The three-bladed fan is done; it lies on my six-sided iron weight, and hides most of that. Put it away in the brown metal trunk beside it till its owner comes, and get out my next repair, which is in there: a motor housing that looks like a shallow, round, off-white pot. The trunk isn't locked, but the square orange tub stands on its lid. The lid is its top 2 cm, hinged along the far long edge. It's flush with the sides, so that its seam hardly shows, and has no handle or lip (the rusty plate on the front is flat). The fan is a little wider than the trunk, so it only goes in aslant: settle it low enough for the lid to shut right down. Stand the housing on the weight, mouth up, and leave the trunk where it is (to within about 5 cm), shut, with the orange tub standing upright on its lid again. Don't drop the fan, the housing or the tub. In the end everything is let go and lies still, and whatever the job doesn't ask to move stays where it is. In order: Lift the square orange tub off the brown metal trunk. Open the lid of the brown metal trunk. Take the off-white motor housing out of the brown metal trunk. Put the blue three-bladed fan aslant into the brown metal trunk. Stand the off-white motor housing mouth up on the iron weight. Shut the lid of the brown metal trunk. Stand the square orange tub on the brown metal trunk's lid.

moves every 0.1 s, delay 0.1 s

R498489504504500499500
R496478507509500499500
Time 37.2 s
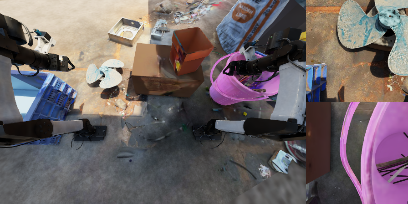C566 R614605345498588547600502500095 L390603341498587549600502500095

R491458514517500498460
R487441520523500497460
R474435526525496501471
R464438529523493504490
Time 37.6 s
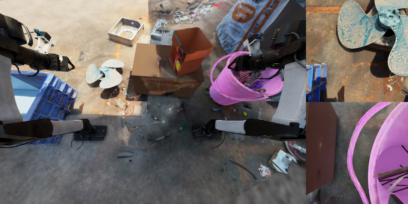C566 R609591349497579561600500505051 L390603341498587549600502500095

R455447531520490507495
R450453531517488507500
R453461528514489506500
R457466526512490504500
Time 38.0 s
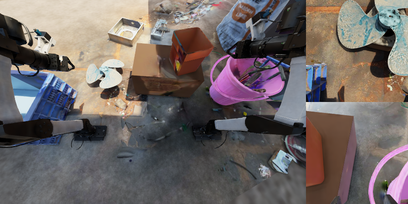C566 R596579357486569571599502517046 L390603341498587549600502500095

R462473523510492503500
R472480518508494502500
R477485516507496501500
R481488515506498500500
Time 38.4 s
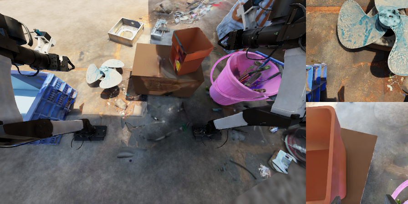C566 R583574363476565572596503529046 L390603341498587549600502500095

R480488515506498500500
R483489514505499500500
R487490512505500500500
R489490510505500500500
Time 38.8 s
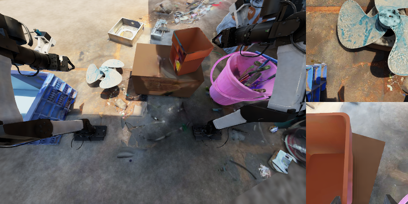C566 R577574366474564572595501532046 L390603341498587549600502500095

R491490509504500500500
R491489509505500501500
R491491509504500501500
R490494507503500501500
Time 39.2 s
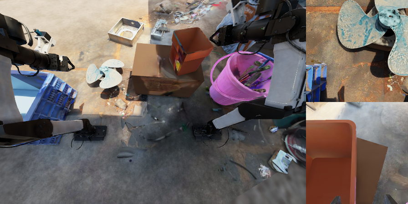C566 R574573368474564573594500534046 L390603341498587549600502500095

R492493507503500501500
R495493506503501501500
R498492504503501501500
R498492503503501501500
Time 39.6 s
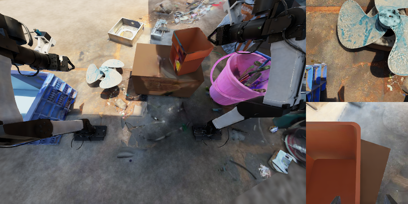C566 R573573369474564572594500535046 L390603341498587549600502500095

R498493503503501501500
R498495503
R498495503
R498495503
R498495503
R498495503
R498495503
R498495503
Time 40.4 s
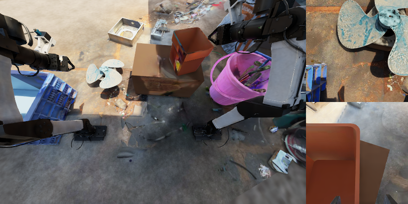C566 R573572369474563573594499534046 L390603341498587549600502500095

R498495503
R499496502
R499497502
R499497501
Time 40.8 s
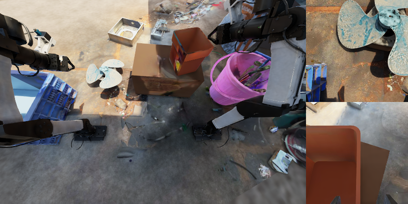C566 R573572369474562574594499534046 L390603341498587549600502500095

R499498501
R500498501
R500498501
R500498501
R500498501
R500498501
R500498501
R500498501
R500498501
R500498501
R499502504500500500494
R497506507498500500493
R495514511495501499500
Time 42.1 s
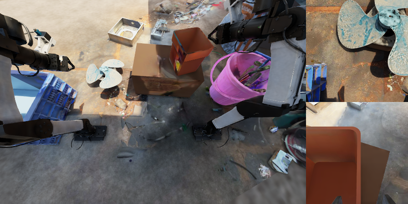C566 R572572370474562574594499534040 L390603341498587549600502500095

R493520515493501498500
R492525514491502497500
R493526512490502497500
R495526511490502497500
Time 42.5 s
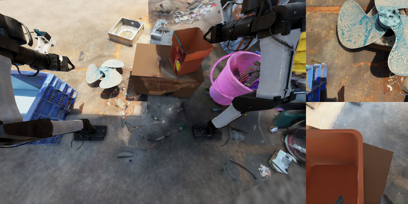C566 R569578376476568570595500533039 L390603341498587549600502500095

R496526510490502497500
R498519504492501497500
R500512499495501498500
R502505495497501499460
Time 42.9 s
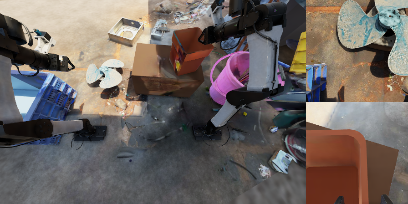C566 R568584380478572566595500531039 L390603341498587549600502500095

R503502494498500499460
R503502494498500499484
R503503494498499497500
R504504494498499497500
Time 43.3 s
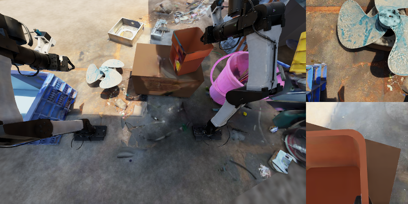C566 R567584380478572565595502530004 L390603341498587549600502500095

R504504494498499496500
R504504495498499496496
R504504495498499496496
R504504495498499496496
R504504495498499496496
R506498491500499497496
R507492488503499498496
R509481482506499499496
R511471476510499501496
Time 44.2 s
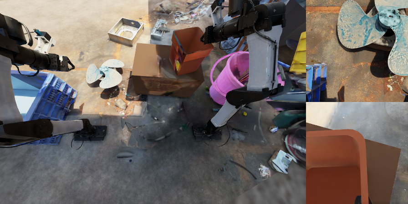C566 R567583379478572566595503530004 L390603341498587549600502500095

R511461472514499502496
R510451470517498504496
R506453479517498505496
R501460489515498507496
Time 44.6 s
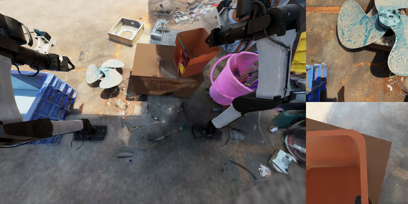C566 R572578371480569570595497530004 L390603341498587549600502500095

R498470496512499506496
R496474501510499506496
R495473502511499507496
R495473502511499507496
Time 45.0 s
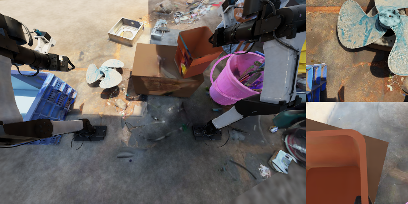C566 R572577370480568570595497530004 L390603341498587549600502500095

R495473502511499507496
R495473502511499507496
R495473502511499507496
R495473502511499507496
R495473502510499507496
R496476501509499506496
R496480501507499505496
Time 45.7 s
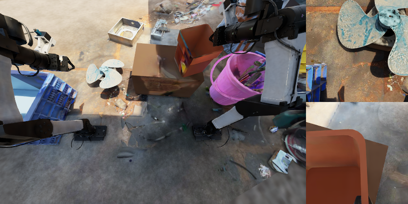C566 R572575370479566572595497530004 L390603341498587549600502500095

R496483501506499505496
R496484501506499505496
R497484501506499505496
R497484501506500505496
R497485501505500504496
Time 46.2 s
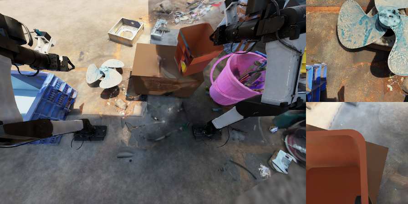C566 R572574370478565573595498530004 L390603341498587549600502500095

R497487501505500504496
R497487502505500504496
R498487502505500504496
R498487502505500504496
R498487502505500504496
R498487502505500504496
R498487502505500504496
R498489502504500504496
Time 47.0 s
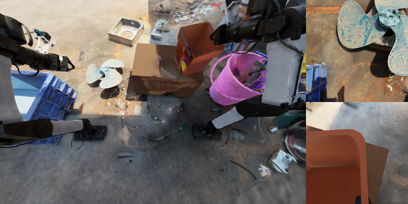C566 R571573370478563574595498530004 L390603341498587549600502500095

R498492501503500503496
R499495501
R500498501
hold
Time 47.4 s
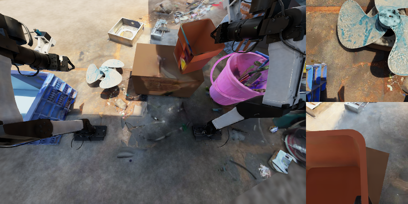C566 R571571370476561576595499531004 L390603341498587549600502500095

hold
R497500489499497502496 L509501500502500501460
R495501476497494504496 L519502501503500501460
R493502462496490506496 L528502501505500502460
R491502454495488508496 L530499501508499502460
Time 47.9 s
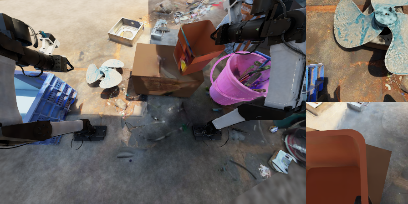C566 R571571365472561574594502534004 L396605341500587549600502496045

R488505451493486508496 L529498502510497502460
R489506467494490506496 L516497503508495502474
R488512468492490505496 L516497505509494501492
R488518466491489504496 L518499506510495501500
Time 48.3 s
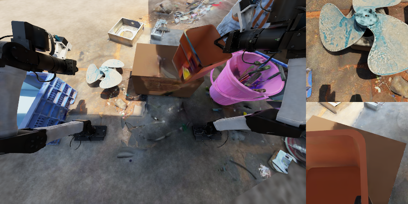C566 R569569352460558571590509543004 L405606341499584554600504495000

R488521459490488505496 L527501504511496501500
R490515468492490504496 L517497504510496501500
R491514466493490504496 L515496505511495500500
R490518465493490504496 L517498506513495499500
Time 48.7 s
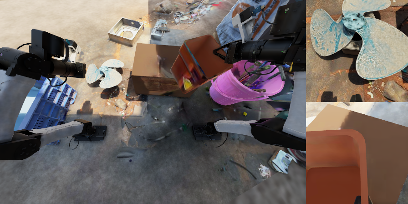C566 R568571342452559565586514550004 L414608340500581558600505493000

R489526460491489504496 L526501504514497499500
R490519470492491503496 L518497505512496499500
R491519474494491503496 L516495507513495498500
R491526475494491502496 L519496507514495497500
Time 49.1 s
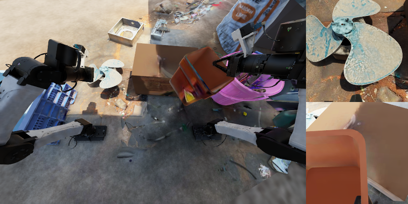C566 R566575330444558559580519557004 L422610340500575566600506493000

R491537470493490500496 L527500504515497497500
R491541472494491499496 L529499504516498496500
R491540478496492498496 L528497506517497496500
R492543485497493497496 L527495506518496495500
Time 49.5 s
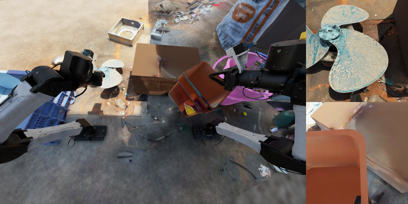C566 R565587319439560552574520564004 L433614339504569573599506489000

R494545494497496495496 L528494506518497494500
R495547501498498493496 L528494505518497493500
R496547504499499492496 L528494505518497493500
R496532506500500494496 L518491506514496494500
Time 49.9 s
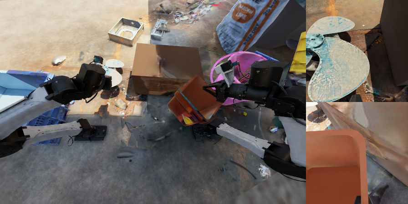C566 R564602315439564548572518567004 L444617338509559581599505486000

R498532507501500493496 L519491506514497494500
R498534508501500492496 L523493504514498494500
R498545508501500490496 L530498501514500495500
R499535505500500491496 L521497502511498496500
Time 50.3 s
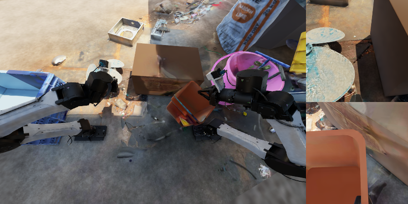C566 R563613316443567548572513568004 L452618337513550586599503483000

R500534506501500490496 L520494503512497495500
R501534507502500490496 L523493501513498494500
R501543508502499489496 L530497499514500494500
R503548506501499488496 L535499498515500494500
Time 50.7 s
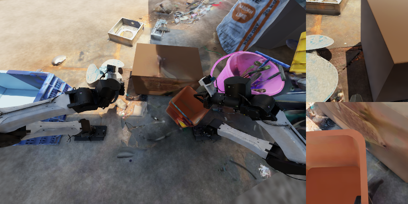C566 R563622316447570548573508568004 L459619337516542589598502482000

R502547506501500489496 L538497497517500494500
R501534505502499492496 L531493498515499494500
R501527505502500495496 L531491499515499494500
R501521505502500496496 L529490499515498493500
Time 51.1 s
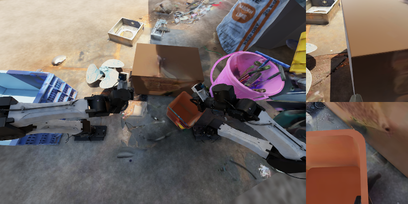C566 R564637317452574548573502569004 L472622335521530593598502478000

R501520504501500496496 L529493498514498494500
R501516502500500496496 L518494499511498496500
R501515501500499496496 L514491500510497496500
R502514501500499496496 L512490499509497496500
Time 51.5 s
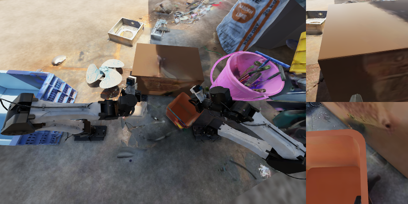C566 R563640317452573549573502569004 L481623334522520596597501477000

R502515501499499496496 L513494498508498497500
R503515500498500495496 L512496498506499498500
R503514500498500495496 L509496498505499498500
R503513500498500495496 L508497498505499498500
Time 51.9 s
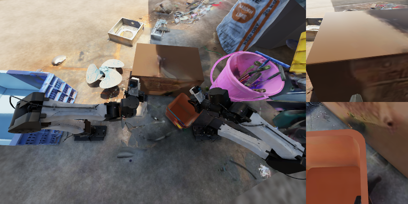C566 R563642317452572550573501569004 L485622334522514596597501477000

R503514500498500496496 L508498498505499499500
R503516500498500495496 L508499498504499499500
R503517500498500495496 L507499498504499499500
R502517500498500495496 L504499498503498499500
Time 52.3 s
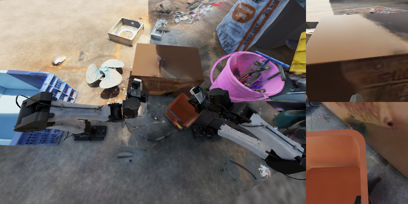C566 R564642317451571551572501569004 L488623333523511597597500477000

R502516501498500495496 L502498499
R502516501498500495496 L500497499
R502516501498500495496 L500497499
R503516501497501495496 L500498499
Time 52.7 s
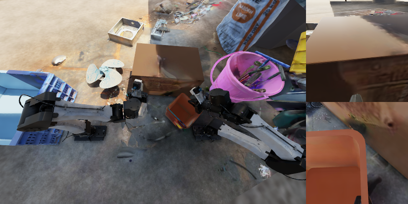C566 R563642317450570551572501569004 L488623333522509597598500478000

R503516501497501495496 L500499499
R503516501497501495496 L501498499
R503516501497501495496 L501499499
R503516501497501495496
R503516501497501495496
R503516501497501495496
R503516501497501495496
R503516501497501495496
R503516501497501495496 L500498499
R503516501497501495496 L500498499
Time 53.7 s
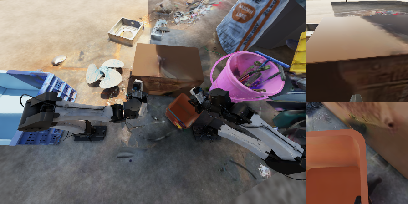C566 R563642317450570551572501569004 L488623333521509597598501479000

R503516501497501495496
R503516501497501495496
R503516501497501495496
R503516501497501495496
R502513501497501495540
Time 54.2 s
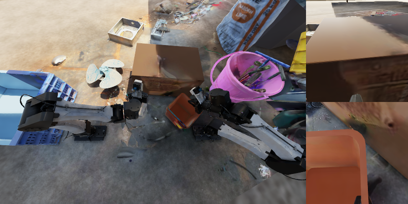C566 R563642317450570551572501569004 L488623333521509597598501479000

R502509501497501495540
R504508499496500493527
R507512495494500490500
R510502492493500489500 L500498509
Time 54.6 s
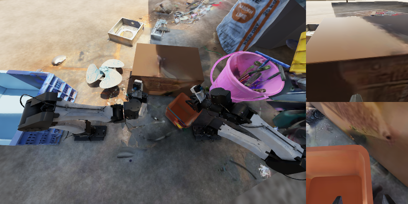C566 R561638319447566554573502569043 L488623333521509597598501479000

R513495489493500488500 L500499517
R517487487492500487500 L502498525
R520487484491500486500 L503498530500502500500
R522491483489500484500 L505498530500503500500
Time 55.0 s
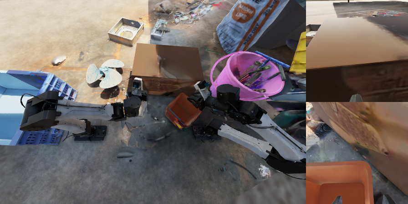C566 R560624318443560556572503570043 L487623339519509598598501481000

R527496488493497481540 L506498524500504500500
R531499493497494478540 L507498518500504499500
R536506500502490475530 L507493514499504499500
R535510502505487474511 L506489513498503499500
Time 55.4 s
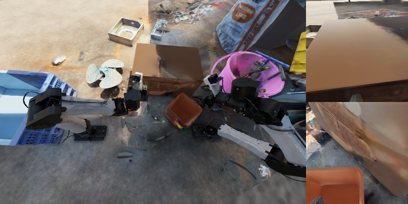C566 R565612319445558560572497569085 L487623344519509598598502480000

R532513503506484474506 L505479513496503500500
R528511502507481474500 L505470514494503499500
R524507503508481476500 L503461515493503497500
R519505504508480477500 L502455517492502495500
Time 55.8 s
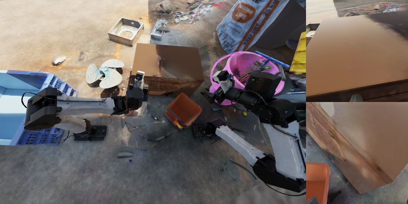C566 R578605325453554570566469568093 L489620344519515597598508480000

R514507507507480478500 L501455520492502494500
R511507510506480480500 L499461521491502495500
R508508512506480482500 L498471522490502497500
R506506515507480483500 L497478522489502499500
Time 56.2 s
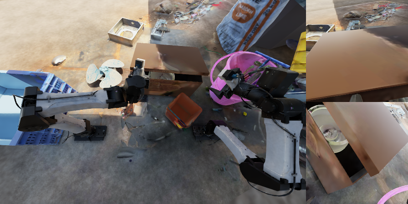C566 R583600330455550574552448567093 L490606347520519596598503479000

R504506517509481484500 L497481523488501500500
R503506519509481485500 L497485523488501501500
R502507520509482486500 L498490523487500503500
R502508519508483487500 L497496521487500505500
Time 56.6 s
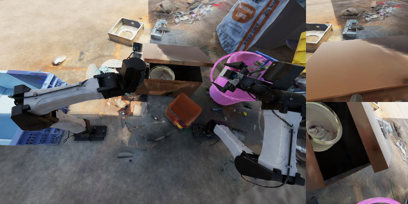C566 R586595337451542576531427561093 L491592352522526594597499477000

R500512513504487490500 L497505517489500505500
R500512512503488491500 L496515512491500505500
R499514511502489492500 L496521509493499505500
R501517513501490493500 L496520509495498504500
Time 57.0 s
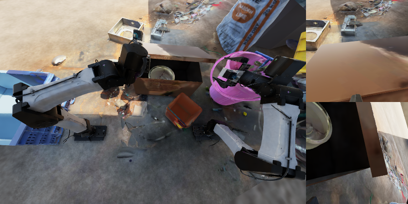C566 R586592341447537576518417552093 L491588353523531592597498476000

R502520509497493495500 L496518510496498503500
R502521508495494496500 L496517511496498503500
R501523507494494496500 L496517511496498503500
R502524508494494496500 L496517511496498503500
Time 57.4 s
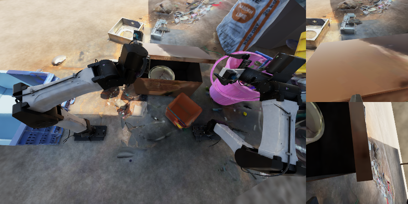C566 R586589344444532576509411544093 L491589353524532592597499475000

R502523509495494496500 L496516511497498503500
R503523509495494496500 L496516511497497503500
R502523507493495497500 L496516511497497503500
R502525504491497499500 L496516511497497503500
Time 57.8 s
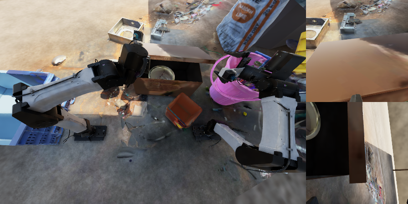C566 R586589347441530575502407538093 L491589353524533591597499475000

R502525502489498500500 L496516511497497503500
R502525501488499500500 L496516511497497503500
R502526500488500501500 L496516511497497503500
R502526500487500501500 L496516511497497503500
